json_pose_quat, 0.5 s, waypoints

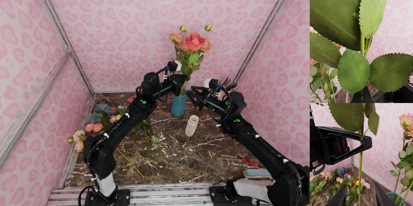R 366 -107 391, 64 76 9, 77 -64 -1, 43. L 395 -79 455, 46 -88 13, -89 -47 -1, 1. Camera -96 71 876, 63 -1 -77, -3 -100 -1
{"right": {"position": [0.366, -0.107, 0.391], "rotation": [0.314, -0.613, -0.283, -0.667], "gripper": 0.043}, "left": {"position": [0.395, -0.079, 0.455], "rotation": [0.385, 0.563, -0.345, 0.645], "gripper": 0.001}}

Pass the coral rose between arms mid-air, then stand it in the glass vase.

{"right": {"position": [0.397, -0.064, 0.397], "rotation": [0.313, -0.614, -0.284, -0.666], "gripper": 0.027}, "left": {"position": [0.395, -0.079, 0.454], "rotation": [0.385, 0.564, -0.345, 0.644], "gripper": 0.000}}
